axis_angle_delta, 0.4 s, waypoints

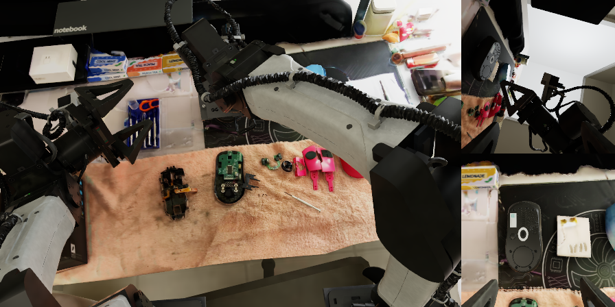R 374 15 112, 49 -2 -87, 0 -100 2, 82. L 324 179 194, 66 -75 -11, 26 8 96, 85. Camera 5 12 692, 41 4 -91, -7 -100 -7

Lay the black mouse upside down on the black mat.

right position: -0.1 0.0 0.9; rotation: 0.58 -0.67 -0.47 1.0; gripper: 8.2
left rotation: 0.69 -0.71 -0.13 0.1; gripper: 8.6
